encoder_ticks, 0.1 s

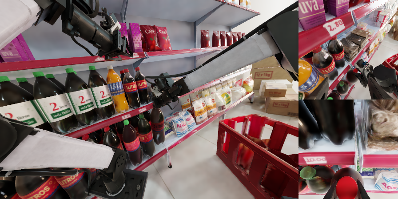R joints 58 119 93 -6 14 8, 348 188 388, 64 58 -51, 67 -74 0, 29. L joints -13 56 101 -68 -2 -1, 223 259 676, 91 -16 -38, -17 -98 0, 60. Camera -148 68 590, 91 29 -30, 25 -95 -18
2708,3404,3108,1981,2209,2142,29,1901,2686,3202,1275,2024,2037,60

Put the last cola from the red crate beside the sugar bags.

2707,3454,3113,2018,2209,2134,0,1901,2686,3202,1275,2024,2037,60
